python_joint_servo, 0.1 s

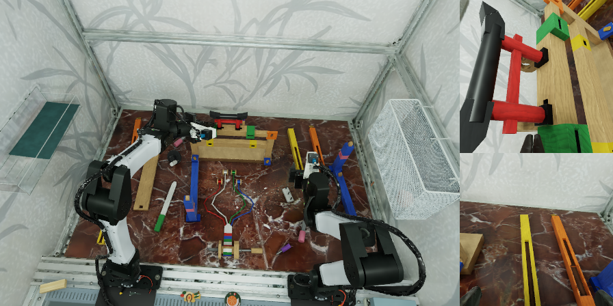R joints 9 82 22 43 13 -3, 387 -279 131, 96 -6 -29, -3 -99 10, 92. L joints -12 106 81 -1 42 81, 485 79 219, 49 -80 -35, -58 0 -81, 0. Camera -155 -23 967, 57 3 -82, 6 -100 0
right.servo_j([0.158, 1.424, 0.390, 0.745, 0.220, -0.049])
right.gripper.move(0.092)
left.servo_j([-0.204, 1.857, 1.421, -0.021, 0.738, 1.406])
left.gripper.move(0.000)

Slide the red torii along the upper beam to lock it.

left.servo_j([-0.207, 1.857, 1.424, -0.015, 0.741, 1.400])
